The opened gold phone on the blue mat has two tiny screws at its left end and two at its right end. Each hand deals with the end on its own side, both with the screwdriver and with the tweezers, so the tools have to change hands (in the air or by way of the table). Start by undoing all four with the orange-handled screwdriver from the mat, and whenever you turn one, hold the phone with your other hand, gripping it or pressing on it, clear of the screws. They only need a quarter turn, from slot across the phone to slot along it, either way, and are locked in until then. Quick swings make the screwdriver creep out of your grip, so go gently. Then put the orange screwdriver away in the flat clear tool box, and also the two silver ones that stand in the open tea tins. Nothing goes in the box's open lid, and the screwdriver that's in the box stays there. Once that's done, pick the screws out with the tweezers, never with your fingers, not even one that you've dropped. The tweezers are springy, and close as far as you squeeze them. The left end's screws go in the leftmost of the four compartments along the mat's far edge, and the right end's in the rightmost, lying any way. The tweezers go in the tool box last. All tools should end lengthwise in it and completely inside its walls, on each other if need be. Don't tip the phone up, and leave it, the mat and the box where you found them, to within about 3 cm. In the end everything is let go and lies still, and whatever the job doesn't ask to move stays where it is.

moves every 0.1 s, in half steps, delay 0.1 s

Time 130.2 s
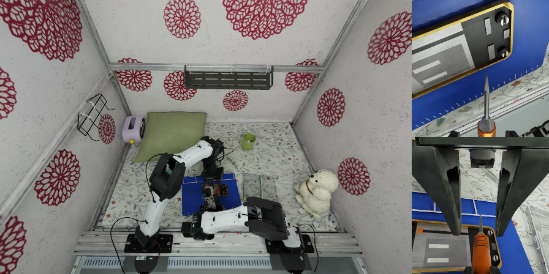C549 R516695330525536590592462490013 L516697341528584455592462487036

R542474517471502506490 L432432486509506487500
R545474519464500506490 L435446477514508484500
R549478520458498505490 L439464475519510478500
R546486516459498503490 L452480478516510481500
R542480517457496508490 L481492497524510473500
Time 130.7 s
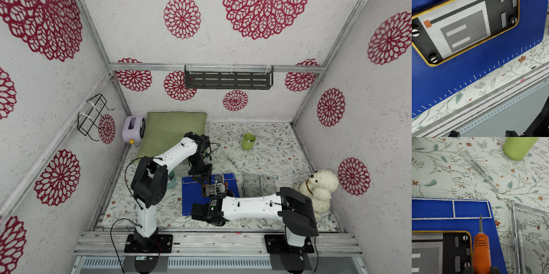C549 R526686335525553581594468492013 L503687338535585460588456482036

R538484516450494508490 L505506511530512465500
R530494519444494509490 L523524516532512460500
R520500521441494512490 L537530527538512456500
R497506518442492514490 L549530536543512453489
R481510516440490517490 L554528539544512450489
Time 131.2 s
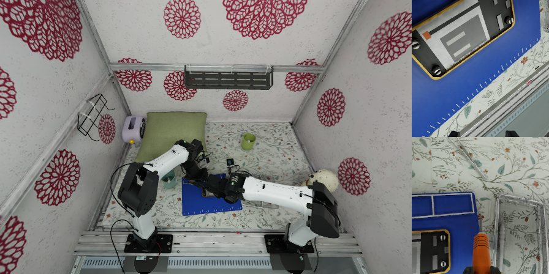C549 R535681342523574563596474496013 L502692338546583470578445470034

R477512515441490519490 L557524540546512450482
R475520515438490517490 L559520542546512450488
R477528513436490516490 L557518542546512450487
R476526511436490518490 L557518542544512450493
R475522509439490519490 L550516538540510456491
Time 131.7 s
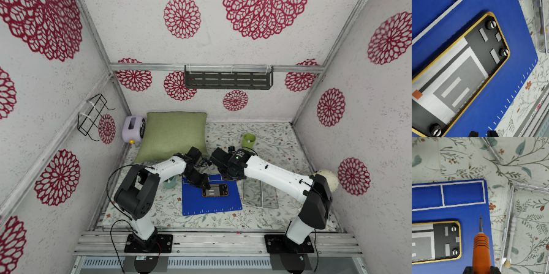C549 R534680349514592536599485500013 L508702341563576483563437455007

R476520505443490520490 L545514533533510464496
R479518498454490515490 L535508528525508472500
R479522491458490514490 L526510520517506481500
R476526490462490513490 L520510511511506487500
R479522491470492512490 L514508506507504490500
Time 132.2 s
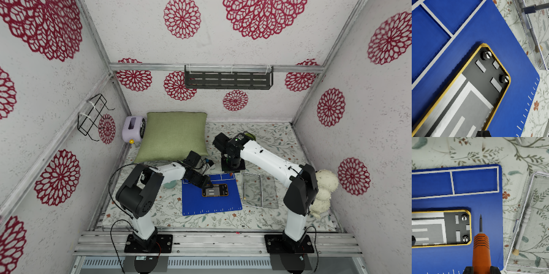C549 R533682352506599510600493504013 L512705345573568491553436444000

R481524491478494510490 L511504503504504491500
R482524486484494509490 L510502499502504493500
R478524489488494508490 L510502497502504493500
R481528491489496505490 L508502498502504493500
R481532491491496505490 L508502498502504493500
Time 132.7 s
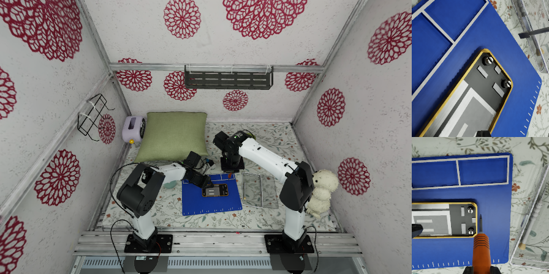C549 R532683351503600502600497505013 L513706346574567493552436443000

R481534493491496505490 L507502496501504496500
R484532494491496505490 L505500496
R482526497493496504490 L503498497
R482524497493496504490
R484524496493496504490
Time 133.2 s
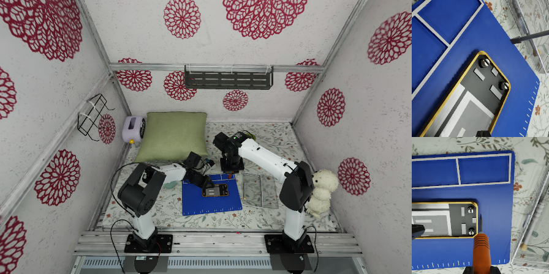C549 R532685351503600501600497505013 L514706345575565492550436442000

R484524496493496504490
R484524496493496504490
R486522496493496504490
R489514497495496504490
R493504498
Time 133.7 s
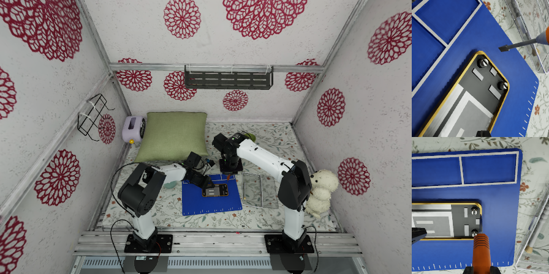C549 R530688351502600498600498506013 L514706345575565492549436441000

R496498499
hold
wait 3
R500502500 L498512499496500501500
R498504501499500498490 L497522497493500504500
R498504501 L497520497493500504500
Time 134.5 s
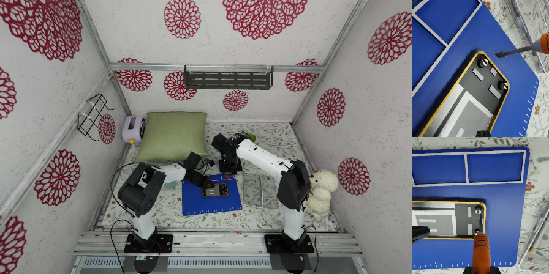C549 R529688351501600497600499507013 L514706345575565491549435442000

R496510499 L496522495493500504500
R496512501499500496490 L497518497495500504500
R494514502 L497522497495500504500
R496514501499500496490 L496524495493500504500
R497510503 L497524497493500504500
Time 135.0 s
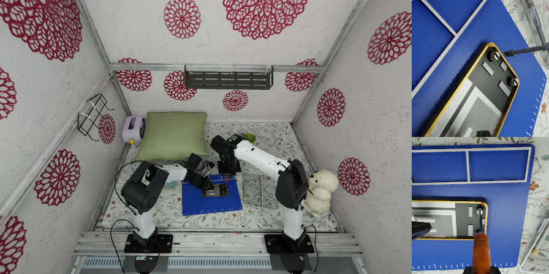C549 R529690350502600496600498508013 L514710344574567489551434444000

R497506505499502498490 L497522497493500504500
R499504504 L497518497
R499502504 L498510499
R499498504 L498508501
R499496504 L498508501
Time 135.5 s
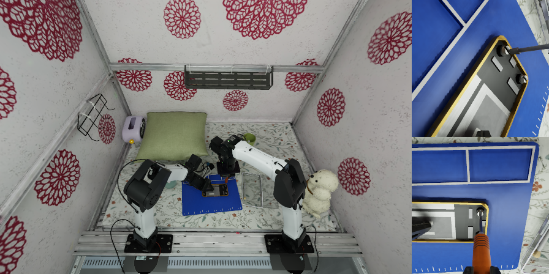C549 R528692350504600494600497509013 L513713344573567487552434446000

R499496504 L498508501
R499496504 L498508501
R499496504 L498508501
R501498504 L498508501
L496508501
L496508501
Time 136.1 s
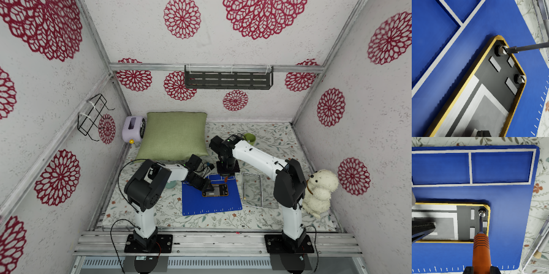C549 R528691350503600495600498509013 L514713343573566486550433446000

L497508503
R504500499 L497508503
R506500498 L497508503
R505500496 L495508504
R505500496 L495508504
R505500496 L495506504
R506500498 L495508504
R505500496 L495506504
R505500496 L495506504
R503500497 L495506504
R503500497 L495506504
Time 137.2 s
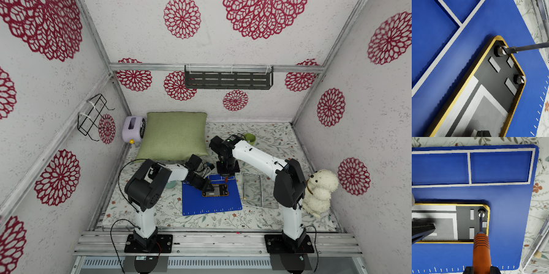C549 R528692350503600495600497508013 L514713343574566485550432446000

L495506504
L495506504
L495506504
R500496500 L495506504
R500496500 L495506504
R500496500 L495506504
R500496500 L495506504
R500496500 L495506504
R500494500 L495506504
R499494502 L495506504
R499494502 L495506504
R499496502 L495506504
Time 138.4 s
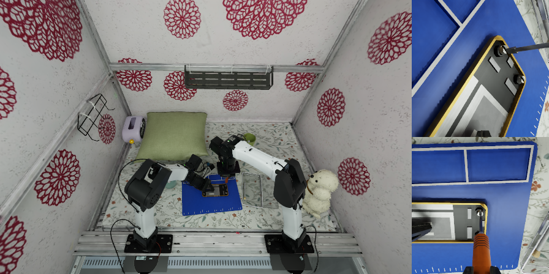C549 R529692350504600495600496508013 L514713343574566485550432446000

R498496501 L495506504
L495506504
L495506504
L495506504
L495506504
L495506504
R499504502499500498490 L495506504
R499508502 L495506504
R501510502497500497490 L495506504
R501514502 L497506503
R498514501 L497506503
R498514501 L497506503
R498514501 L497506503
R498514501 L497504503
R498514501 L497506503
R499514502 L497506503
R498514501 L497506503
R500512500 L497506503
R500506500 L497506503
R500506500 L497504503
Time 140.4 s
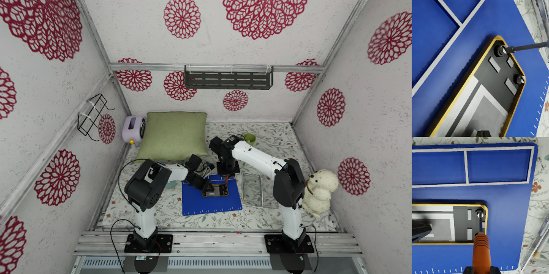C549 R528693350504600494600496508013 L514713343574566485550432446000

R500506500 L497506503
R502506499 L497506503
R502506499 L497506503
R502506499 L497504503
R502506499 L497506503
R502506499 L497506503
R502506499 L497506503
R502506499 L497506503
R502506499 L497504503
R502506499 L497506503
R503506503 L497506503
R503506510500502500490 L497506503
R502504508498470501490 L497506503
R502504506496440501490 L497506503
R502504506497412503490 L497506503
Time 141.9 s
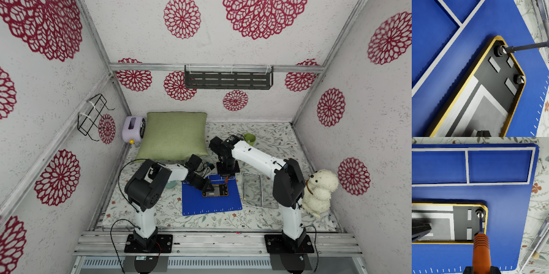C549 R528693350505600494599496513013 L514713343574566485550432446000

R502504506495398504490 L497504503
R502506506495392504490 L497506503
R502504506495388504490 L497506503
R502504506495386504490 L497506503
R504506505495384504490 L497504503
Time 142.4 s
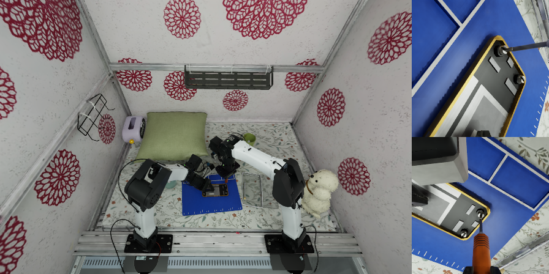C549 R528693350505600494576500566014 L514713343574566485550432446000

R504506505495384504490 L497506503
R504506505495384504490 L497506503
R502504506495384504490 L497506503
R504504505495384504490 L497504503
R504506505497416503490 L497506503
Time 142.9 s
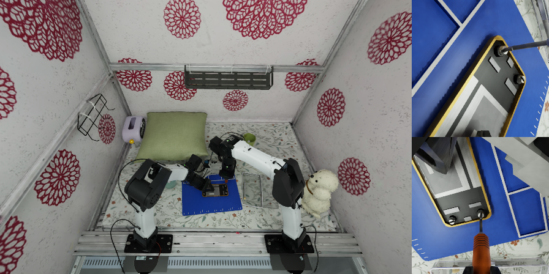C549 R528693350505600495518504598014 L514713343574566485550432446000

R504504505498446501490 L497506503
R502494506502472501490 L497506503
R502484506505484505490 L497506503
R502474506508490506490 L497506503
R502464506510492507490 L497504503
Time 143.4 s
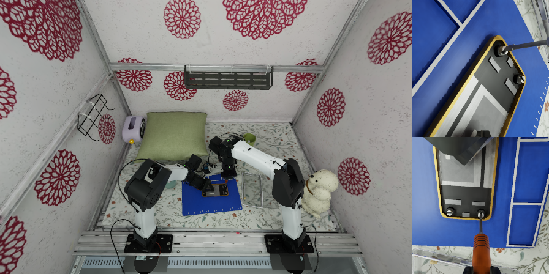C549 R528693350505600495491505599014 L514713343574566485550432446000

R502464506510494507490 L497504503
R502464506510496507490 L497506503
R502464506510496507490 L497504503
R502464508510496507490 L497506503
R502464508510496507490 L497506503
R502464506510498507490 L497504503
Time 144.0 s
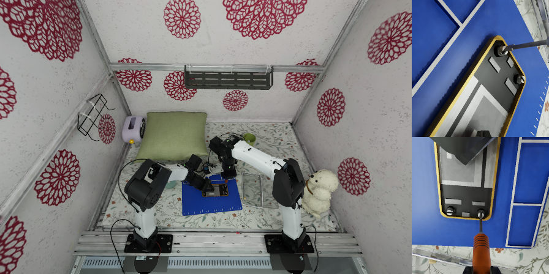C549 R528693350505600496489505599014 L514713343574566485550432446000

R501466504508498508490 L497506503
R499472504506500507490 L497506503
R498484499 L497504503
R497496497 L497506503
R496500495 L497506503
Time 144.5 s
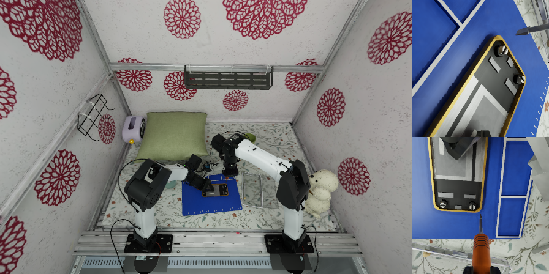C549 R529688351503600502488498599014 L514713343574566485550432446000

R496500495 L497504503
R497500497 L497506503
R497500497 L497506503
R497500497 L497506503
R497502497 L497506503
R497504497 L497504503
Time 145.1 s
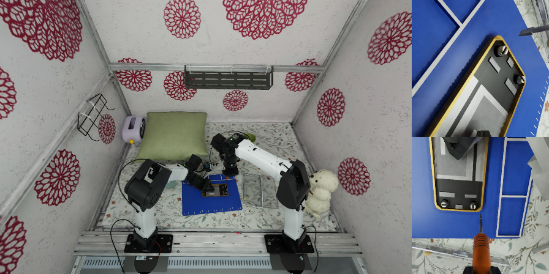C549 R529688351502600502488499599014 L514713343574566485550432446000

R498504499 L497506503
R498504499 L497506503
R498504501 L497506503
R500504500 L497506503
R500506500 L497506503
R500506500 L497506503
R500506500 L497506503
R500504500 L497506503
L497506503
L497504503
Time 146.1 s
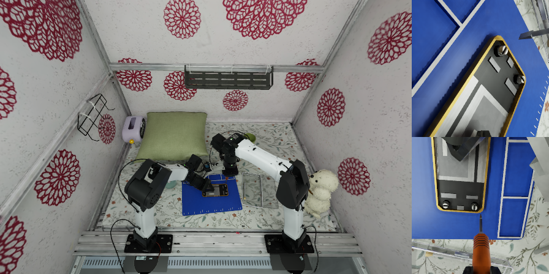C549 R529688351502600501488500599014 L514713343574566485550432446000

L497506503
L497506503
R501502489 L497506503
R504502478 L497504503
R507504465 L497506503
R505498459 L497504503
R502484462505500505490 L497506503
R498476471508500508490 L497506503
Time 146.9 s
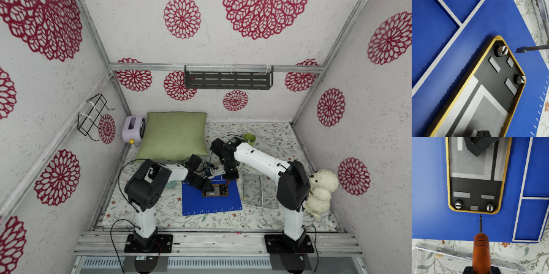C549 R530692346506600497488504599014 L514713343574566485550432446000

R500478477508502508490 L497506503
R500482479506502507490 L497506503
R500486479505502505490 L497504503
R500486479505502505490 L497504503
R502486479505502505490 L497504503
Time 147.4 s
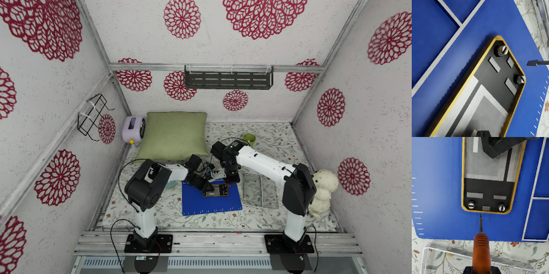C549 R530691342505600498488502599014 L514713343574566485550432446000

R502484485505548505490 L497506503
R500484492505596505490 L497506503
R499484496507634504490 L497504503
R499484496507654504490 L497504503
R499484496507662504490 L497506503
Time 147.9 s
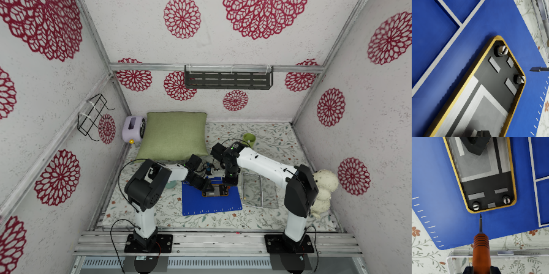C549 R530691340505600498528501596013 L514713343574566485550432446000

R501484496507668504490 L497506503
R501484496507670504490 L497504503
R501484496507672504490 L497506503
R499484496507626504490 L497506503
R499484498507578504490 L497506503
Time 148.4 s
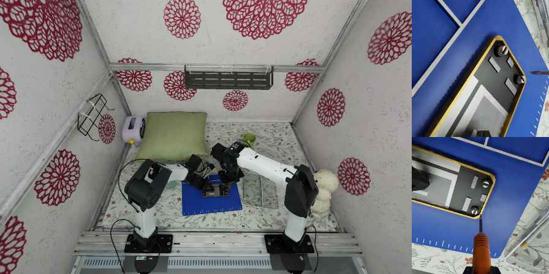C549 R530691340504600496595498530013 L514713343574566485550432446000

R499484498507540504490 L497504503
R502484499507520504490 L497506503
R502484499507510504490 L497506503
R502484499507506504490 L497506503
R502486499507502502490 L497506503
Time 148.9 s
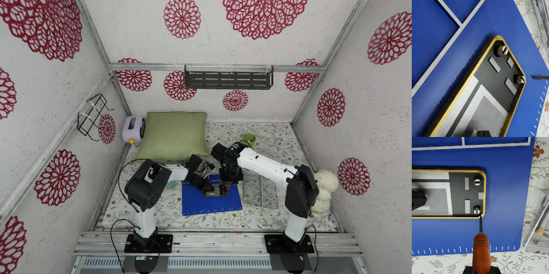C549 R530690340502600496600498506013 L514713343574566485550432446000

R501492502 L497504503
L497504503
R503504503 L497506503
R503504503 L497506503
R503502503 L497506503
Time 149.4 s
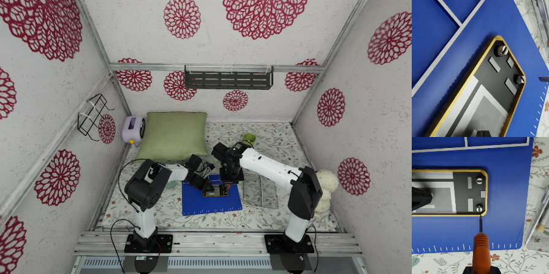C549 R530688340500600498600500505014 L514713343574566485550432446000

L497504503
L497504503
L497506503
L497506503
R498504501 L497506503
R498506501 L497504503
R494512500498498499490 L497506503
R490516501497498497490 L497506503
R490516501 L497504503
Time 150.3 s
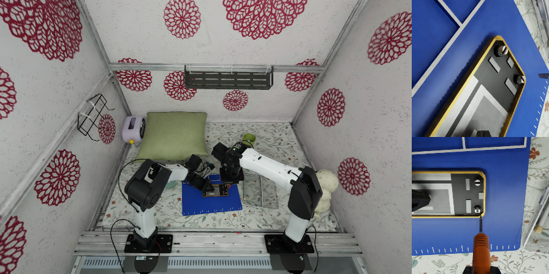C549 R530688340501600498600499505014 L514713343574566485550432446000

R490518503 L497506503
R491514505497500497490 L497504503
R491510507 L497506503
R493508506 L497506503
R493504504 L497506503
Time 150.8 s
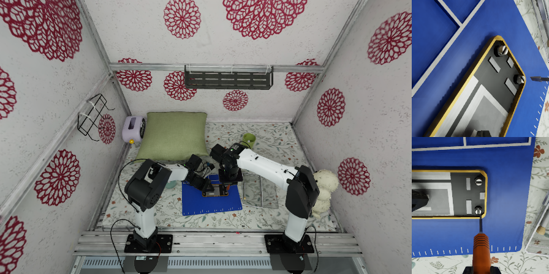C549 R529691339503600497600497506014 L514713343574566485550432446000

R493502504 L497504503
R493502504 L497504503
R497504503 L497506503
L497506503
L497506503
